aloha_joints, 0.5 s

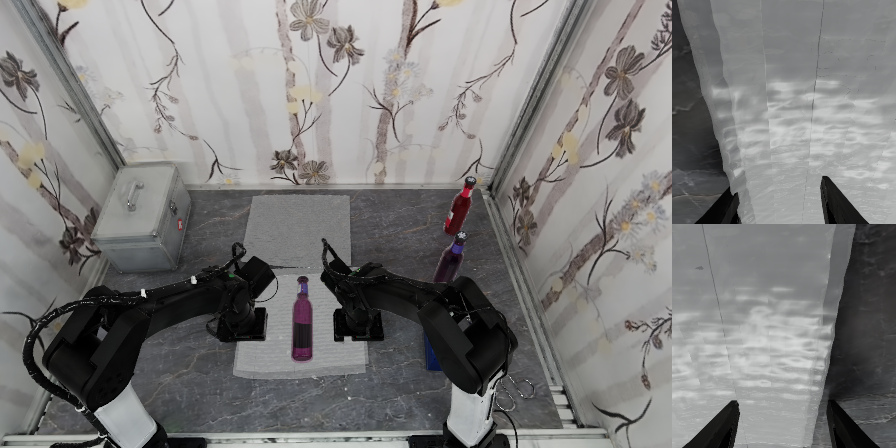R joints 38 105 65 -50 -1 37, 239 -109 19, -3 0 -100, 2 -100 0, 63. L joints -32 100 58 -47 2 -35, 244 145 19, 0 -3 -100, 1 -100 3, 54. Camera -120 -48 891, 63 -1 -78, -1 -100 1
[-0.563, 1.744, 1.010, -0.821, 0.041, -0.604, 0.57, 0.665, 1.831, 1.131, -0.881, -0.018, 0.649, 0.66]

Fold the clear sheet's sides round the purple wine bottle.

[-0.598, 1.786, 1.025, -0.835, -0.006, -0.647, 0.45, 0.671, 1.847, 1.120, -0.831, -0.017, 0.665, 0.60]
